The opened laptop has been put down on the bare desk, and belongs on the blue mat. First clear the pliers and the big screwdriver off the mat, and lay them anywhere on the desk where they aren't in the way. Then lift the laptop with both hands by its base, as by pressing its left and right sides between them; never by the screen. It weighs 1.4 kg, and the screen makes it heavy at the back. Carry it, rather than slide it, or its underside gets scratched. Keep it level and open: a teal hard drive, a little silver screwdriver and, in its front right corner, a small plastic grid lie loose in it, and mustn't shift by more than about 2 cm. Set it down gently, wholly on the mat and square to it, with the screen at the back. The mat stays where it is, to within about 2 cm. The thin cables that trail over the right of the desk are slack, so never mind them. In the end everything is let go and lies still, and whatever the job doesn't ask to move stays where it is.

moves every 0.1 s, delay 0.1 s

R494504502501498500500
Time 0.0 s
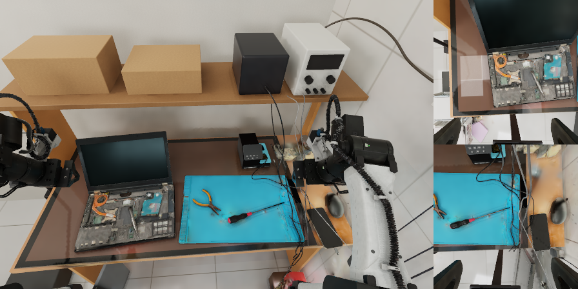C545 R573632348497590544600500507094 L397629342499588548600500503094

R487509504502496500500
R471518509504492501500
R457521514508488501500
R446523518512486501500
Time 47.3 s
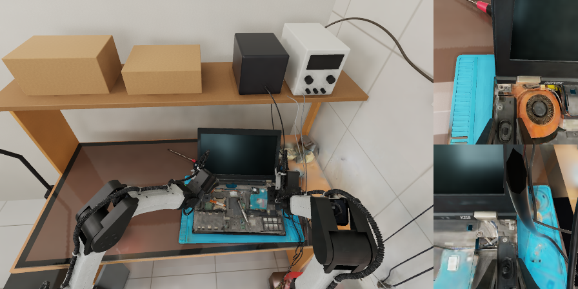C545 R567699379501576565600498500021 L489699381504574567600496499023

R493516510505497502490 L486524499502497507490
R500500500500500500490 L500500500500500500490
R500500500
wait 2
R500502500 L499503500
R500504500500500500490 L500505500
R500506500 L499507500501500500490
R500508500501500500490 L499509500
R500508500 L499509500
R500508500 L499509500
R500508500501500500514 L499509500501500500514
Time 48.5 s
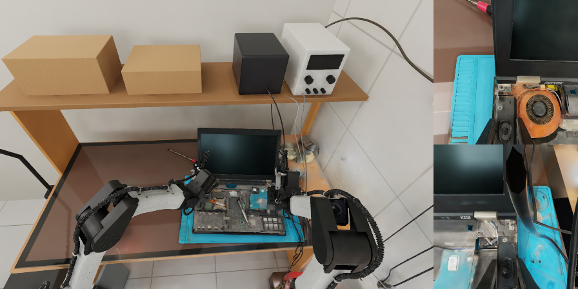C545 R567699379501575566600498500021 L489699381504574568600496499023

R500508500501500500513 L499509500501500500510
R500508499500500500509 L499509499501500501506
R500516491495501501500 L490520489494501508500
R500519488493501501500 L484528483490501512500
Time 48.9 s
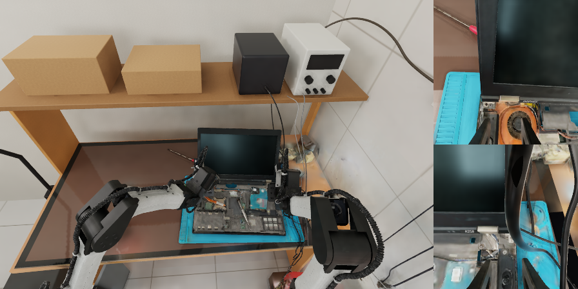C545 R567696382501570572600497501033 L493694386511565575599484499032

R500519487492501501500 L483529482489501512500
R500514490494501501500 L483529482490501512500
R500502494496501501500 L483522482490501512500
R500494494496501501500 L485513484490501511500
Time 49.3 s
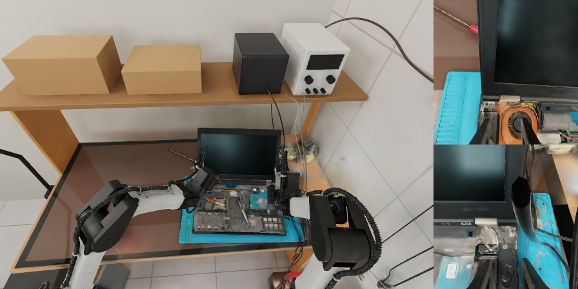C545 R567699380501572569600497501033 L492696384509567574599487500032

R500477494496501501509 L488490487492501509509
R501460493496501501509 L491469489494501507509
R505443485498501501518 L492447481496501505518
R509429479501501501513 L492427473499501502513
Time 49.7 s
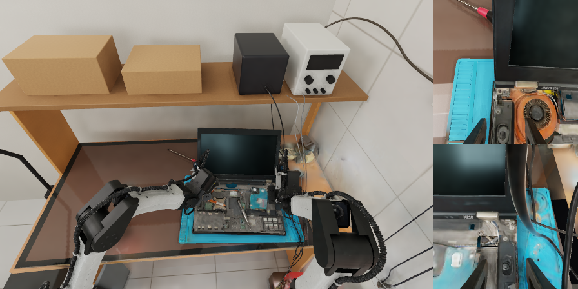C545 R567693378501575566600498501047 L489697381504573568600495500047

R514432465501501500521 L490421459500501501521
R516441455499500500515 L488426449500500500514
R514455453497499500517 L484446448498499502516
R511464456496498499509 L479466449496498504509
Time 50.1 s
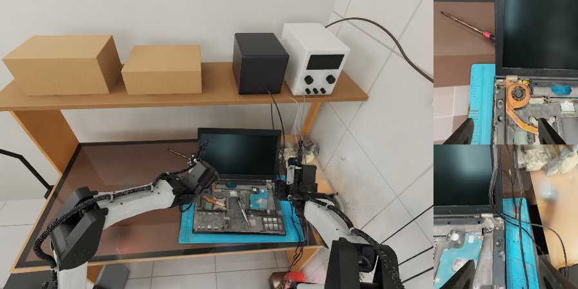C545 R572674368502572569600499498073 L490672371509569572600491497071

R506474467497497499508 L478482461495498505509
R503478476498497499500 L479488469495498505500
R501481486 L483490479496498504500
R500482493 L486491485497498503500
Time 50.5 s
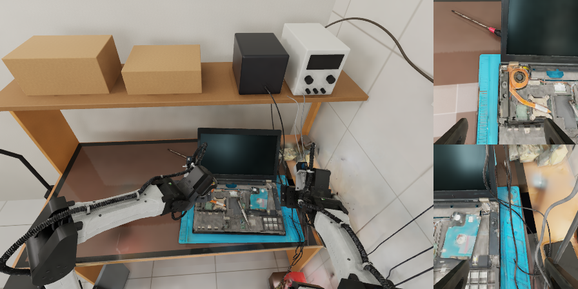C545 R574671359502576565600499499080 L487669363506571571600494497080

R500481498502498499500 L487491488497498502500
R500480500504499499500 L488491489498498502500
R501479501504499499500 L489490490
R501482501504499499500 L490490490
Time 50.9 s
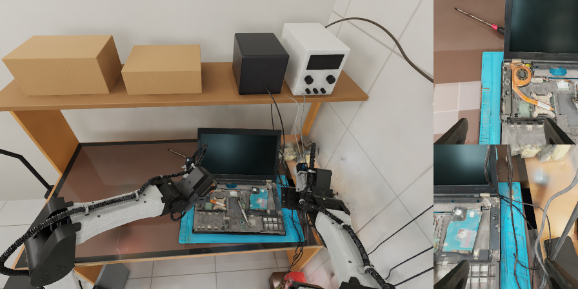C545 R574669358501576565600499500080 L486669362505571570600495498080

R500489501 L491491491
R500497500 L494494494
L496499496
L498503498
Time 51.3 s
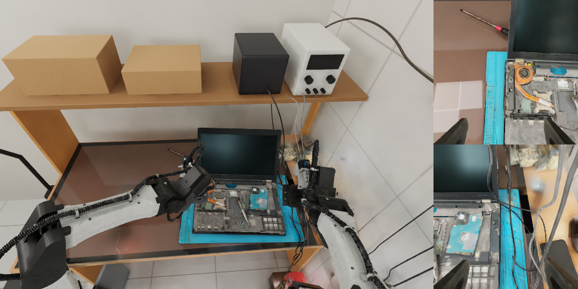C545 R574667358501574567600498500080 L484666360504572570600495499080

L500502500
hold
hold
hold
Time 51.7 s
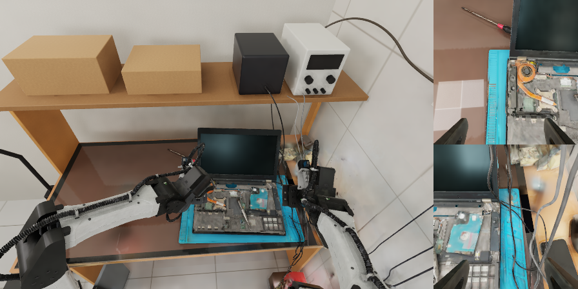C545 R574667358501574567600498501080 L483667360503572569600496500080

hold
hold
hold
hold
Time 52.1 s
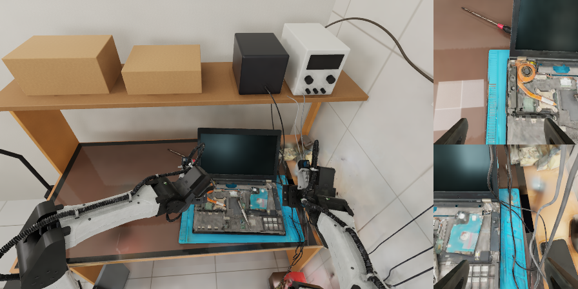C545 R574667358501574567600498501080 L483667360503572569600496500080

hold
hold
hold
hold
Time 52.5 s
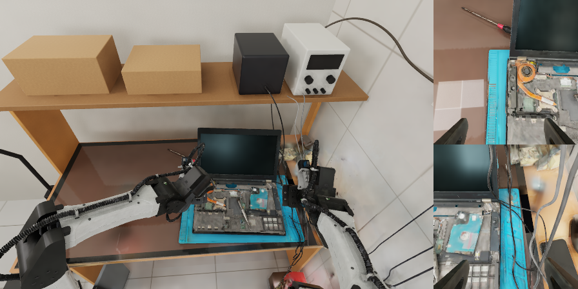C545 R574667358501574567600498501080 L483667360503572569600496500080

hold
hold
hold
hold
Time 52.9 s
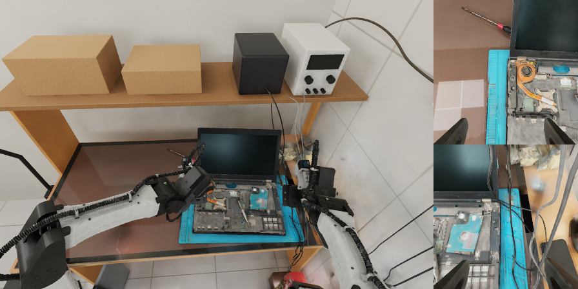C545 R574667358501574567600498501080 L483667360503572569600496500080

done
